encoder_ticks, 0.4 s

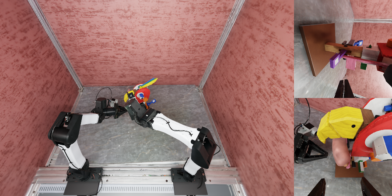R joints 53 93 80 -30 28 13, 330 10 244, 77 23 -60, 40 -90 17, 50. L joints -10 106 50 25 53 -65, 395 92 121, 35 -88 -32, 13 -29 95, 0. Camera -124 -60 889, 64 0 -77, 0 -100 0
2654,3107,2956,1706,2367,2199,50,1939,3256,2616,2328,2652,1311,0

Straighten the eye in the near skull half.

2687,3064,2966,1679,2400,2233,50,1939,3256,2616,2328,2651,1311,0
